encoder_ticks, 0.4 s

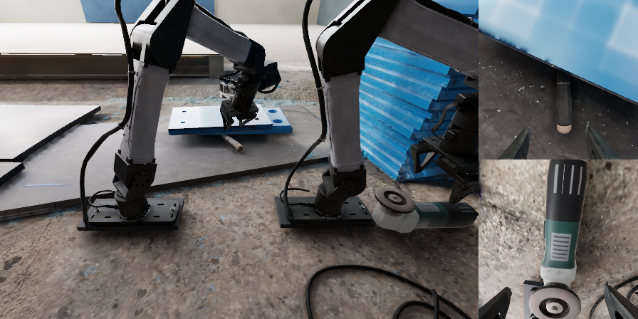R joints -100 73 56 -68 -5 -16, -23 -441 110, 7 -8 -99, -99 -11 -6, 91. L joints -49 111 87 -62 -26 -78, 308 -6 93, 38 24 -89, 51 -86 -1, 55. Camera -420 2 427, 84 -3 -54, -3 -100 2
909,2884,2680,1269,1996,1863,91,1495,3313,3038,1347,1752,1158,55

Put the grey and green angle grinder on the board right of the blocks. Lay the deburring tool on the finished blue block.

888,2885,2691,1287,2030,1875,92,1495,3313,3038,1347,1750,1158,56
